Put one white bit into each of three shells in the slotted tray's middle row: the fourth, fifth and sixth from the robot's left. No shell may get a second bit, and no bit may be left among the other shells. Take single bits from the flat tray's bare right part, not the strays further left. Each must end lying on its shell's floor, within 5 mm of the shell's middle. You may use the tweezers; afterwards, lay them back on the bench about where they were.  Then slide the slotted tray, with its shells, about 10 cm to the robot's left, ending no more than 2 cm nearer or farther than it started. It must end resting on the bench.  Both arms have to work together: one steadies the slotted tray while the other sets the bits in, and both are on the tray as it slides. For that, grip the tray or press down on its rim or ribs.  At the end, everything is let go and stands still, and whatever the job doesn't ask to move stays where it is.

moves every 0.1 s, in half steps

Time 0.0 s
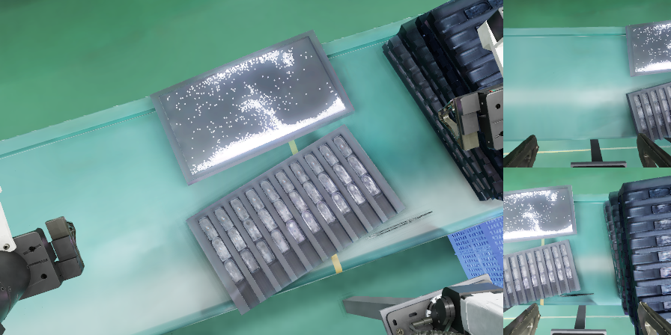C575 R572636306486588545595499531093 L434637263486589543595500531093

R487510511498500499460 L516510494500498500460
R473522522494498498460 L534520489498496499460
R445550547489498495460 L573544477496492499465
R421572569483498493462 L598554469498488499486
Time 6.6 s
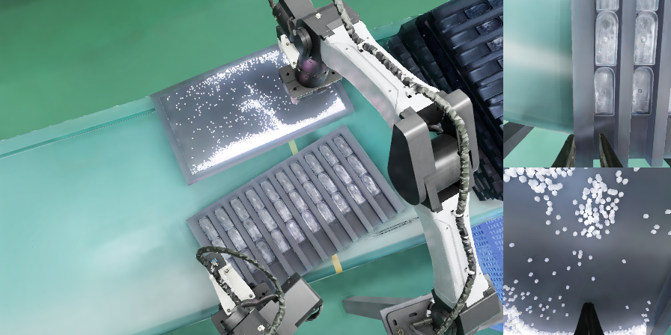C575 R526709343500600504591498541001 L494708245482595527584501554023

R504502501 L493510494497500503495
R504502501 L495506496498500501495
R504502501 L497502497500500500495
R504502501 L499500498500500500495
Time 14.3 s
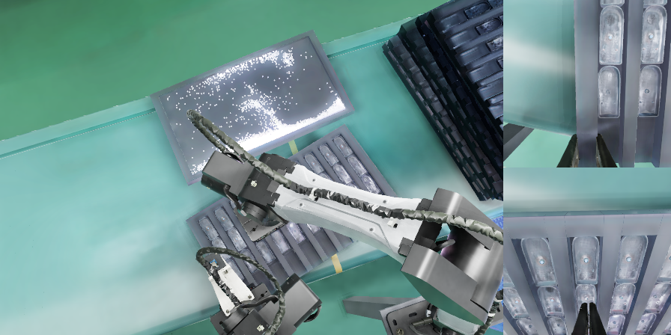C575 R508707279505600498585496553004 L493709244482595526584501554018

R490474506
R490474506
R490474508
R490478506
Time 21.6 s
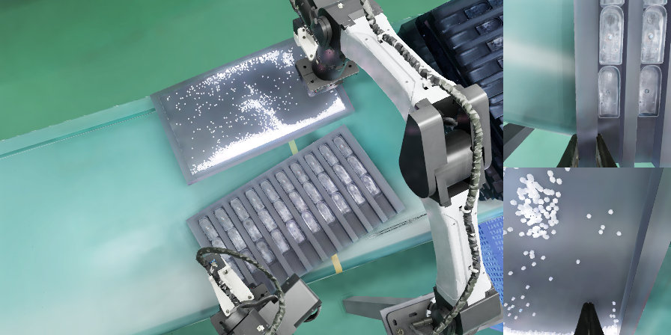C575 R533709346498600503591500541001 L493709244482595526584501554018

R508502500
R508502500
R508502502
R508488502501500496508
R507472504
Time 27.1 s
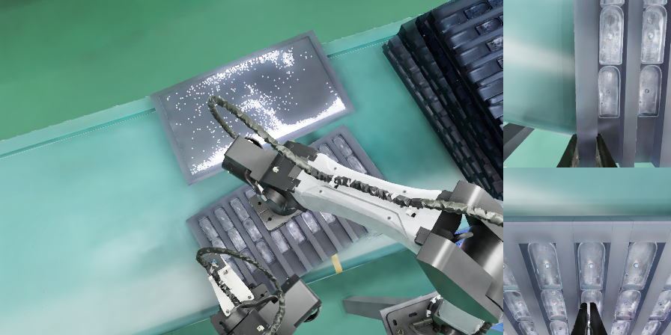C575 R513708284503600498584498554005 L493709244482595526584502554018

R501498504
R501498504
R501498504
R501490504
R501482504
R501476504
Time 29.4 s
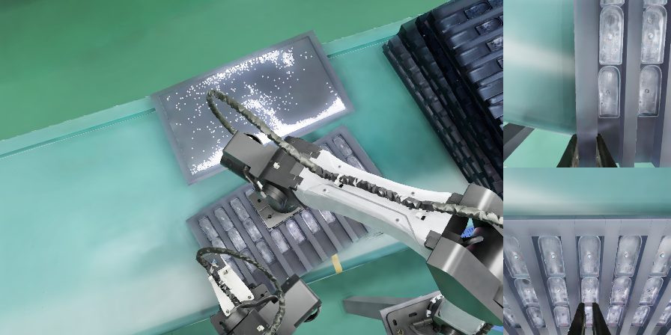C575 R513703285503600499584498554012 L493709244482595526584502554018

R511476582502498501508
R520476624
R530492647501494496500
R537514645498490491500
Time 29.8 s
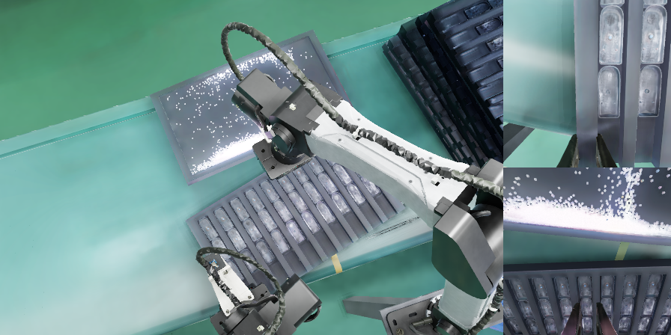C575 R514695307498600505587499550016 L493709244482595526584502554018

R537528635494486490500
R534530634492484492500
R533532638494486492500
R533536638494486492500
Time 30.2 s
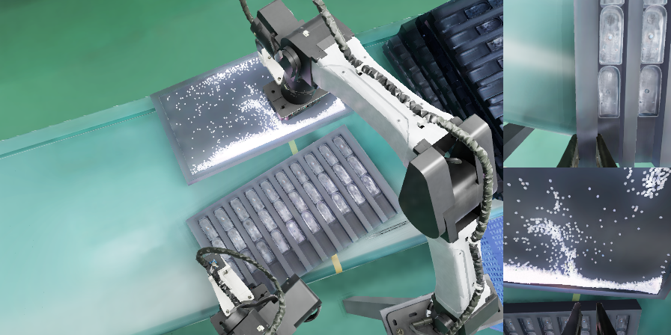C575 R519695333498600507586498551016 L493709244482595526584502554018

R531546614493486494500
R528556593491486493500
R524564550489488493500
R516568525489490493500
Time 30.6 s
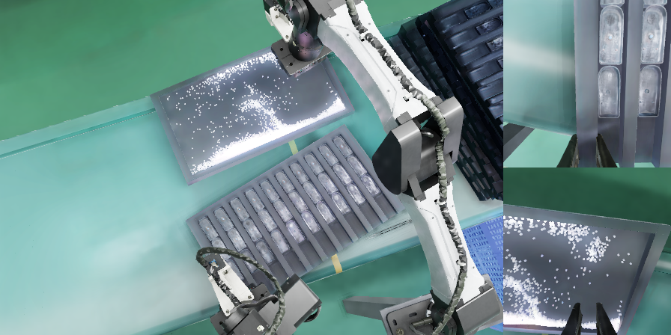C575 R522698352498599511585496552016 L493709244482595526584502554018

R513566499487492494500
R502560494489492495500
R499552496492494498500
R499550496492494498500
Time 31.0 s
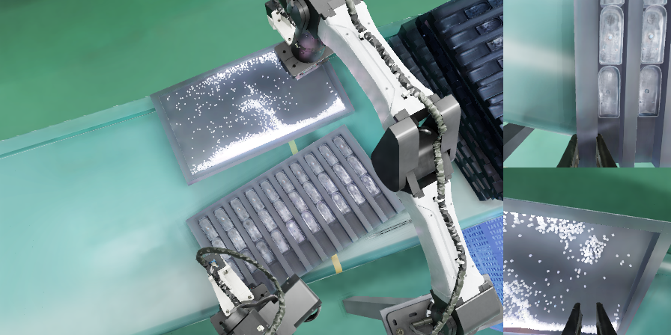C575 R524701352499600509584496554016 L493709244482595526584502554018

R499550496492496498500
R499542496492496498500
R497542495492496498500
R499542496492496498500
R499538496492496498500
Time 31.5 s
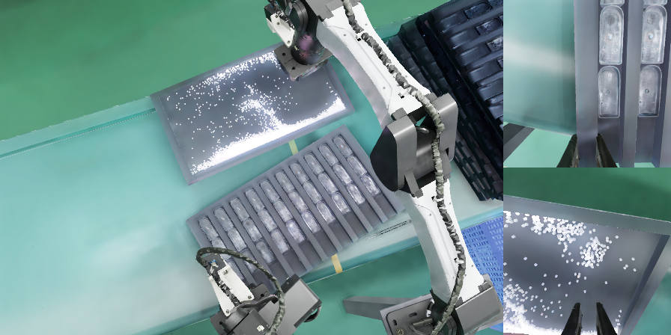C575 R524703352499600508584496555016 L493709244482595526584502554018

R499530496494498498500
R499516496
hold
hold
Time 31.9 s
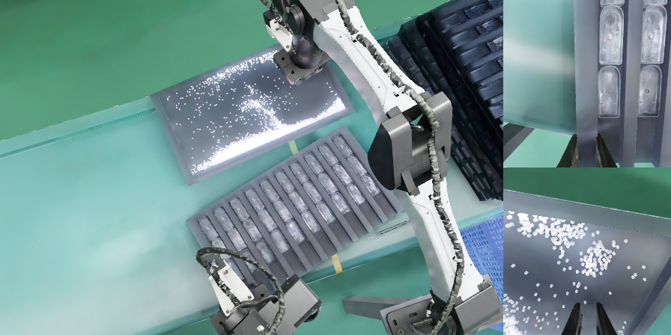C575 R524707351501600506583496556016 L493709244482595526584502554018

hold
hold
R499502498
R497506495498498499500
R497508497
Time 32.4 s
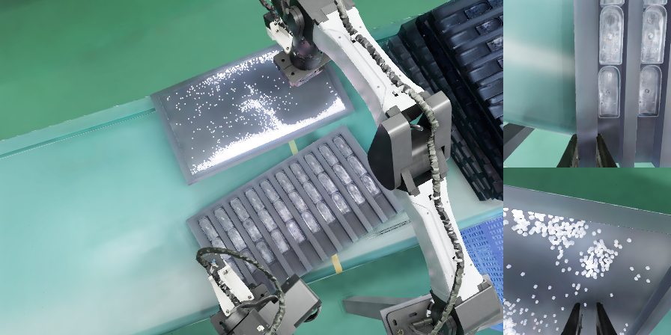C575 R524708351501600505583496556016 L493709244482595526584502554018

R496508499
R496506499
R497506497
R497504497
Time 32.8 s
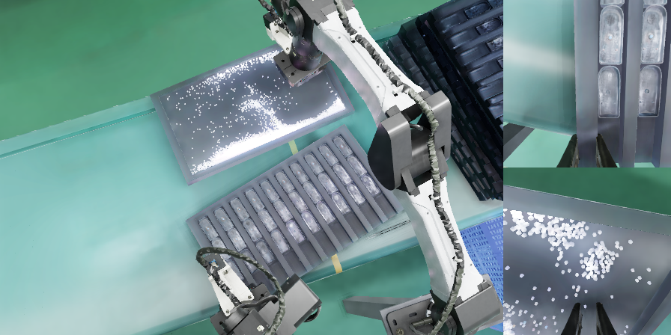C575 R524708351501600505583496556016 L493709244482595526584502554018

R497504497
R497504497
R497504497
R497504497
R497504497
R497504497
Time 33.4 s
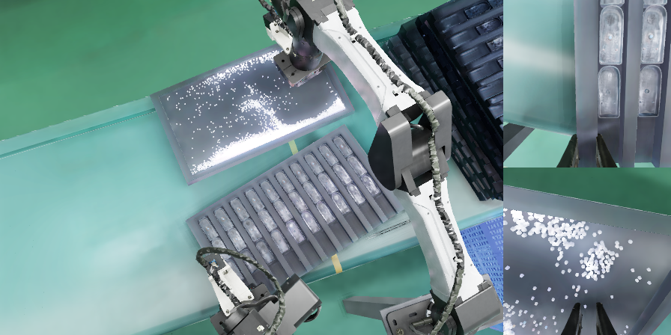C575 R524708351501600505583496556016 L493709244482595526584502554018

R496504499
R496504499
R496502499
R496502499
R498502499498500499495
R496502499498500499495
R498502499498500499495
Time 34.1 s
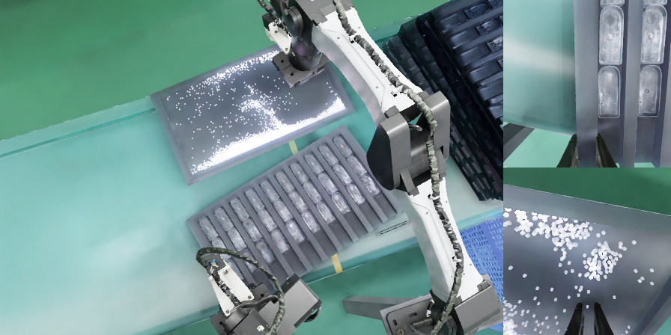C575 R524708351501600505582497556012 L493709244482595526584502554018

R500502500500500500495
R502502501500500500495
R504502501501502498495
R505502504501502498495
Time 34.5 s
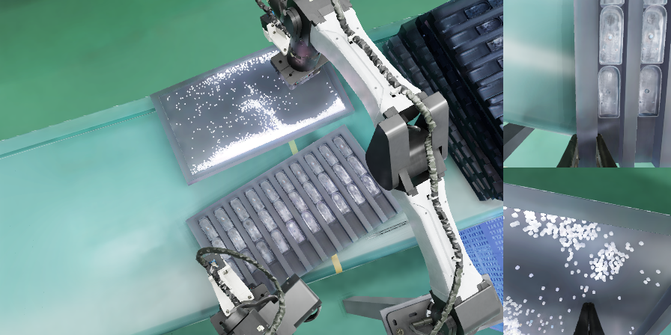C575 R523708350500600504582498557001 L493709244482595526584502554018

R505502504
R505502504
R505502504
R505502504501502498508
R505502504
R505502504
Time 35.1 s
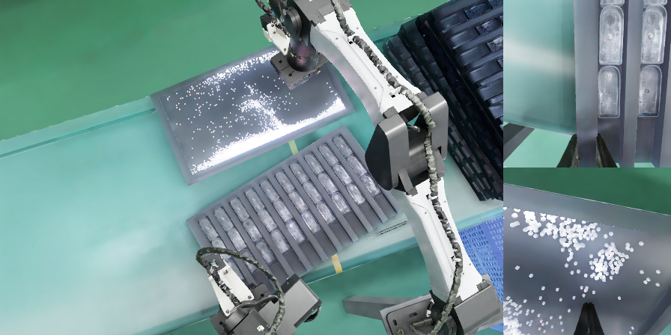C575 R523708350500600504582498557001 L493709244482595526584502554018

R506502502
R504502501
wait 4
R502486501502500501500
R502470501504500501500
R502456501506500502500
R502444501508500502500
R502438501509500505500
R502430501509500505500
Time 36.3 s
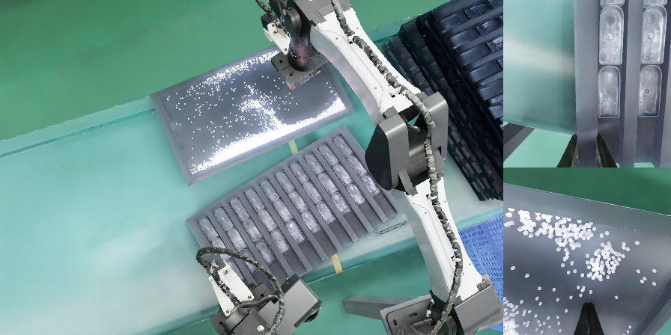C575 R523708350501600505582496557001 L493709244482595526584502554018

R497426474503500505500
R494422448498500501500
R491422406497502503500
R481422372500502506500
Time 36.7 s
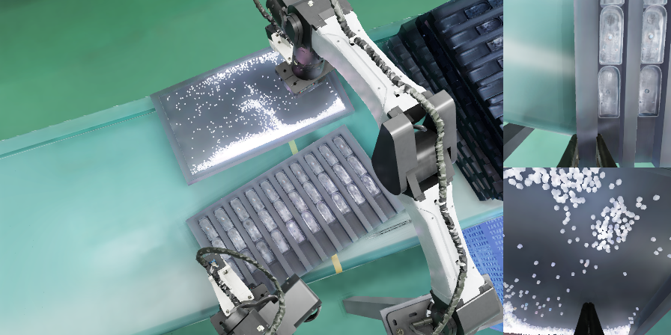C575 R527708341507600498583496556001 L493709244482595526584502554018

R472426355506502510500
R460428368514502516500
R458442381516504517500
R465458378512506516500
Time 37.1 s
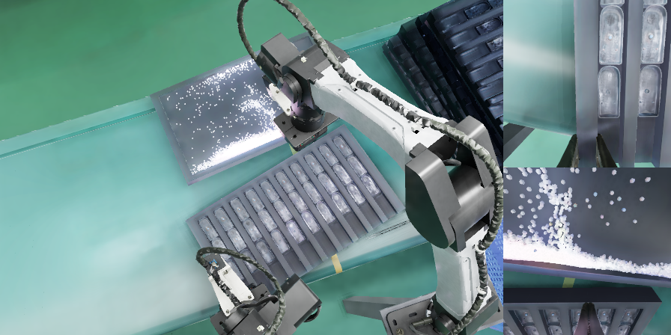C575 R525704318509600496582495558001 L493709244482595526584502554018

R468468377508508515500
R469474373508508515500
R470476392506510516500
R471478411506510516500
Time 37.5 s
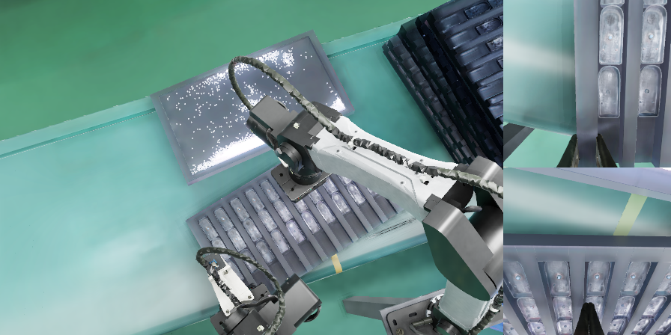C575 R524706294510599497582493557001 L493709244482595526584502554018

R471482446506510516500
R474484468504508516500
R478478483502506515500
R480478484500502515500
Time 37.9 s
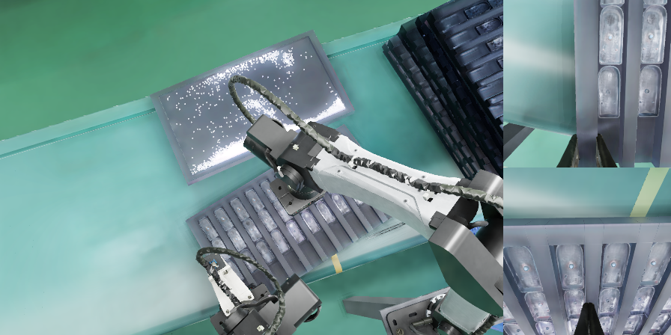C575 R524707291509600500584492554001 L493709244482595526584502554018

R482478483498500514500
R482478483498500514500
R482478483497498512500
R482478483497498512500
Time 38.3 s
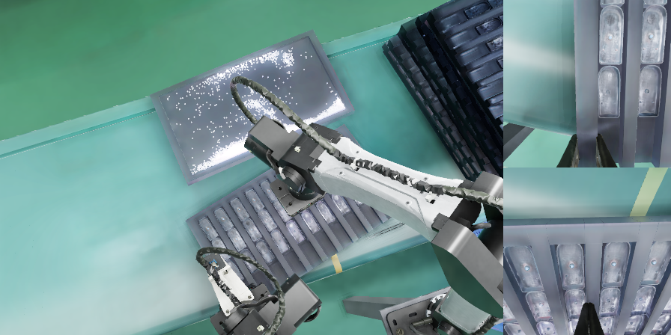C575 R523707291508600501584492553001 L493709244482595526584502554018

R481478485497498512500
R489478493500500508500
R496482501
R501490502
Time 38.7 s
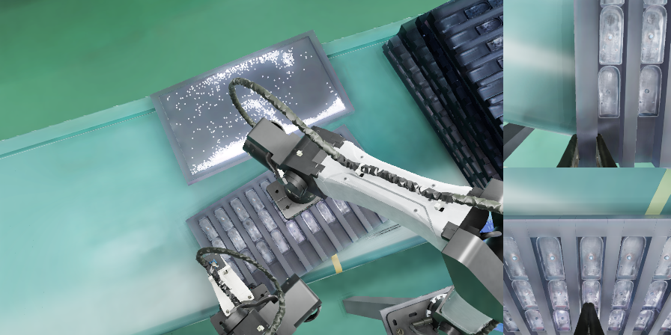C575 R520705288502600500584498554001 L493709244482595526584502554018

R504498501
R504500501
R504500501
hold
hold
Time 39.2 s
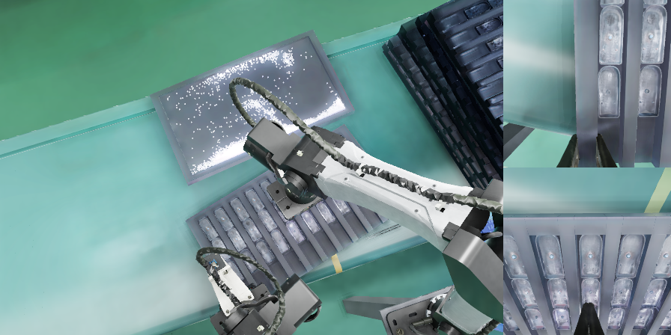C575 R521705288503600499584498554001 L493709244482595526584502554018

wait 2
R501504504
R501510504
R502516507
R502516507
R503522503
R503524503
R503524503
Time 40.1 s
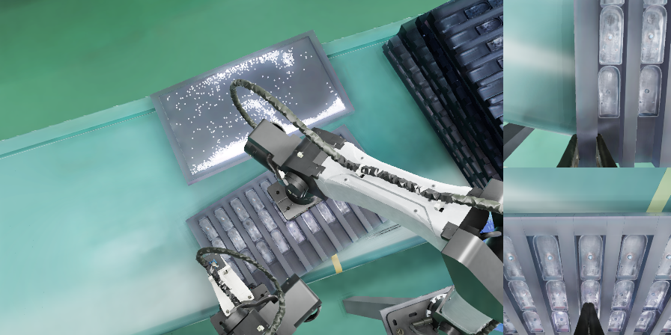C575 R521706288503600500584498554001 L493709244482595526584502554018

R503520503
R501518502
R503518503
R503516503
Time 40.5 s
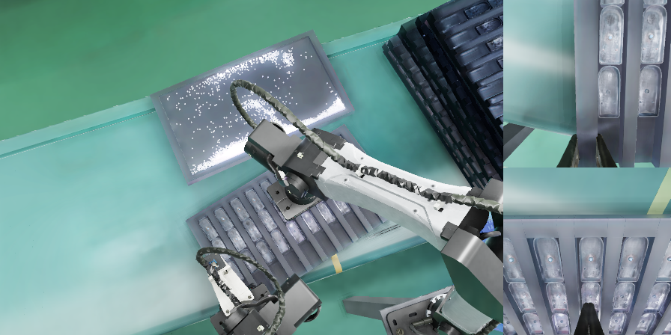C575 R521706288502600500584498554001 L493709244482595526584502554018

R504516501
R504516499
R504514499
R502508501
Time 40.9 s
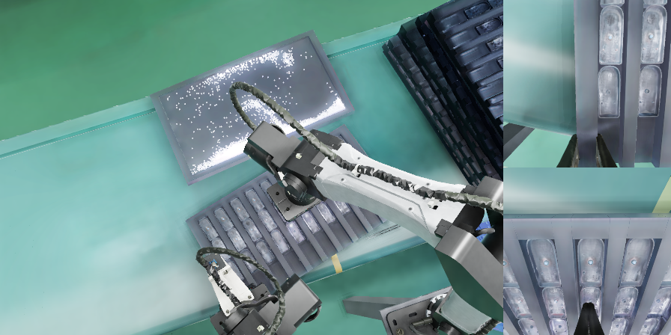C575 R521708288503600499584498554001 L493709244482595526584502554018

hold
hold
hold
hold
R501500502500500500514
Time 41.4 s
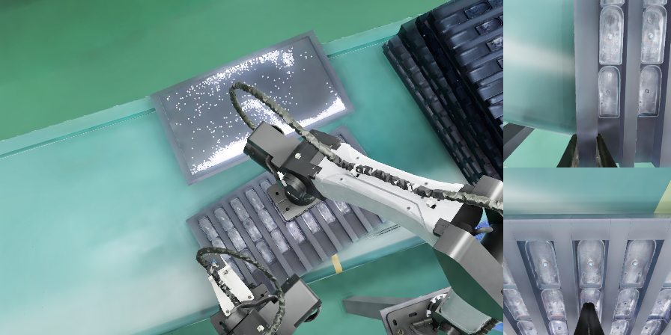C575 R521708288503600499584498554003 L493709244482595526584502554018

R501500502500500500506
hold
hold
hold
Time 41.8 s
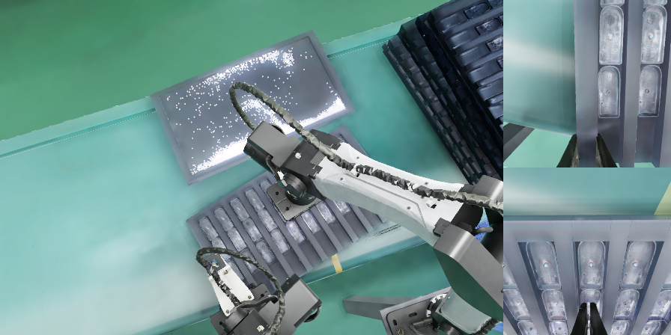C575 R521708288503600499584498554005 L493709244482595526584502554018

hold
hold
R500490500
R498482499
R498476499
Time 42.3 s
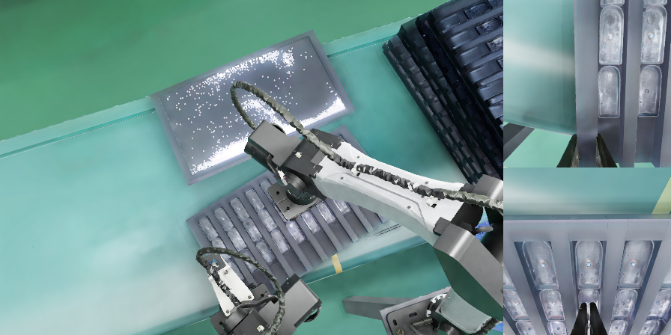C575 R521708288504600499584498554005 L493709244482595526584502554018

R498468501
R495468503
R493472502
R495476503
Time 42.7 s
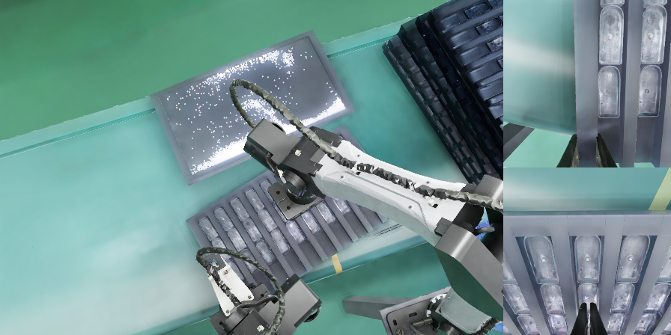C575 R522707288505600498584497554005 L493709244482595526584502554018

R493478504
R493478504
R493478504
R493480504
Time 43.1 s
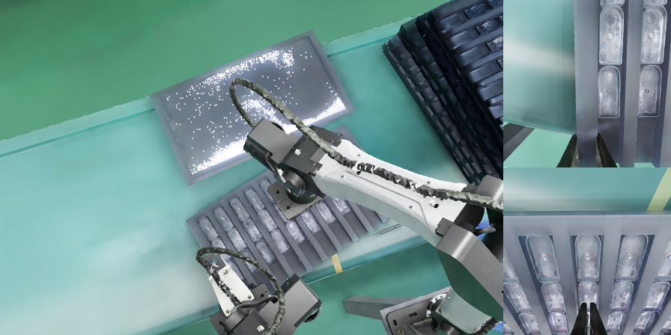C575 R521706288504600498584497554005 L493709244482595526584502554018

R495482503
R495488503
R498494501
hold
